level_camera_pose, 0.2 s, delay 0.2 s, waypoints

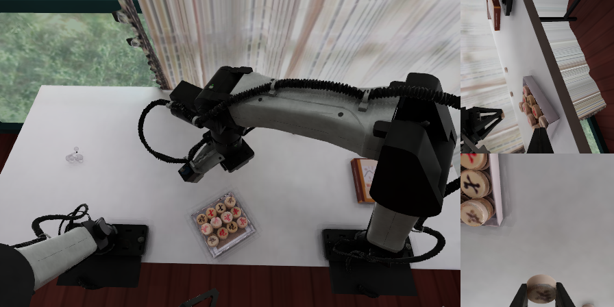R -7 530 217, 3 100 -1, -58 3 81, 24. L -41 550 -65, 60 46 65, -32 89 -33, 0. Camera 614, -1 91 41, 100 1 0
R498633304503600499442503581024 L490637234560546565468589467000

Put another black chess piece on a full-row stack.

R493636280501600499447502585018 L490637234560546566468589467000
